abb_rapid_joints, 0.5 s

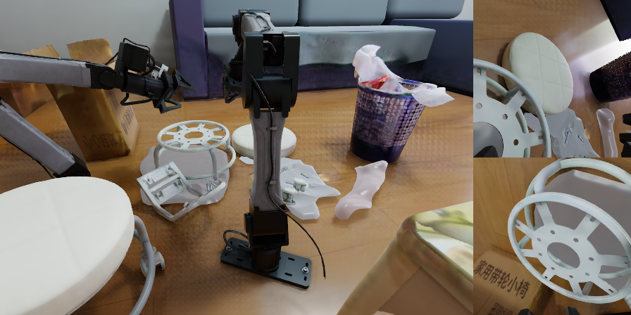R joints 25 104 115 -74 -18 84, 359 -53 265, 25 48 -84, -75 -45 -48, 26. L joints -31 63 51 -10 0 -54, 329 91 262, 80 -47 -38, -4 -67 74, 86. Camera -361 -340 488, 81 29 -50, 34 -94 0
T_ROB_R: MoveAbsJ [24.8,103.7,115.2,-73.8,-18.3,83.9], vmax, fine, tool0;
T_ROB_R: g_MoveTo 25.9;
T_ROB_L: MoveAbsJ [-30.7,63.2,51.1,-9.7,0.0,-53.6], vmax, fine, tool0;
T_ROB_L: g_MoveTo 86.3;

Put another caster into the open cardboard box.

T_ROB_R: MoveAbsJ [26.3,106.0,115.4,-74.5,-19.9,84.0], vmax, fine, tool0;
T_ROB_R: g_MoveTo 24.8;
T_ROB_L: MoveAbsJ [-38.5,59.6,44.1,-0.5,0.2,-61.0], vmax, fine, tool0;
T_ROB_L: g_MoveTo 86.6;
